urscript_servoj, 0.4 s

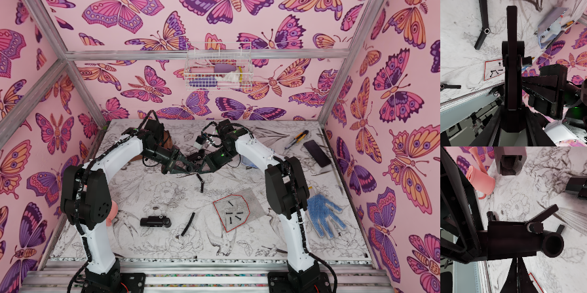R joints 28 125 106 -54 -47 -15, 368 25 124, -18 74 -65, 69 -38 -62, 0. L joints -15 113 93 -60 55 -55, 356 67 163, -12 -82 -56, 62 -50 60, 30. Camera -116 -51 884, 62 0 -78, 0 -100 -1
servoj([0.4870, 2.1849, 1.8506, -0.9463, -0.8249, -0.2538]) # right
rq_move(255) # right
servoj([-0.2651, 1.9756, 1.6259, -1.0427, 0.9534, -0.9654]) # left
rq_move(171) # left

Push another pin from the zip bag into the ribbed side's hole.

servoj([0.4916, 2.1813, 1.8625, -0.8898, -0.8336, -0.2573]) # right
servoj([-0.3241, 1.9818, 1.6331, -1.0716, 0.9974, -0.9664]) # left
rq_move(255) # left
